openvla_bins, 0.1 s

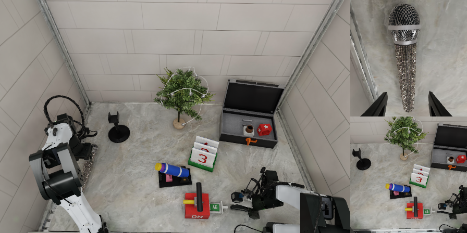R 244 382 858, -72 43 54, -4 75 -66, 4. L -411 191 927, -1 60 80, 100 5 -2, 58. Camera 922, 1 -65 -76

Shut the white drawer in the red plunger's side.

128 128 128 128 128 128 8 128 128 128 128 128 128 158
